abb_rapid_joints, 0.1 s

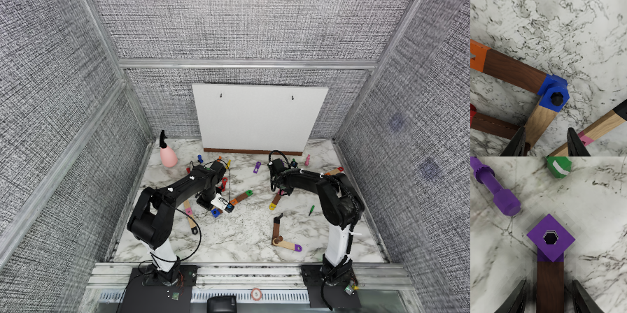R joints 25 114 69 -27 26 54, 406 -202 15, 44 -29 -85, -55 -84 1, 45. L joints -27 99 68 -59 0 92, 269 166 63, 0 0 -100, -87 50 0, 42. Camera -124 59 886, 64 0 -77, 0 -100 0
T_ROB_R: MoveAbsJ [24.6,113.7,68.7,-27.3,26.0,53.6], vmax, fine, tool0;
T_ROB_R: g_MoveTo 45.2;
T_ROB_L: MoveAbsJ [-27.3,99.0,68.1,-58.6,0.4,92.2], vmax, fine, tool0;
T_ROB_L: g_MoveTo 41.6;

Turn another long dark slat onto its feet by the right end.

T_ROB_R: MoveAbsJ [24.6,113.7,68.7,-27.3,25.9,53.5], vmax, fine, tool0;
T_ROB_R: g_MoveTo 39.4;
T_ROB_L: g_MoveTo 40.5;
